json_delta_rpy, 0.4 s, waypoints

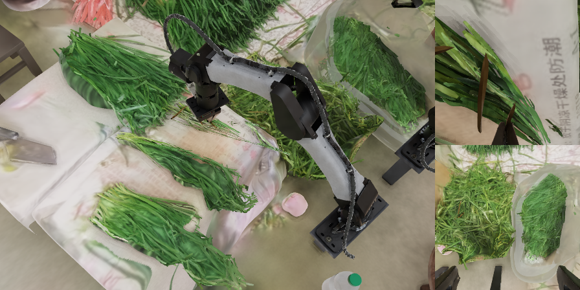R 277 -224 308, 46 -2 -89, 0 -100 2, 93. L 452 270 36, -3 0 -100, -17 -98 1, 4. Camera 18 606 941, 35 -29 -89, -65 -76 0

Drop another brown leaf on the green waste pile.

{"right": {"position": {"x": 0.1, "y": 0.0, "z": 0.1}}, "left": {"position": {"x": -2.3, "y": -7.9, "z": 37.9}, "rotation": {"roll": 0.1, "pitch": -0.6, "yaw": 0.0}, "grip": 0.00}}
